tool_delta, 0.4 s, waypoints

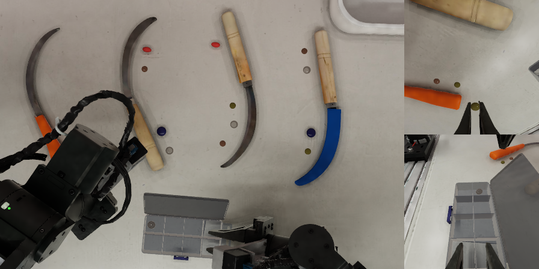R 45 643 -136, -88 47 9, 9 -3 100, 25. L -149 611 -45, 5 100 6, 64 1 -77, 10. Camera 676, 3 100 7, 100 -4 0

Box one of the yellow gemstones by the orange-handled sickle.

R500500500500500500499 L498582491506512470494
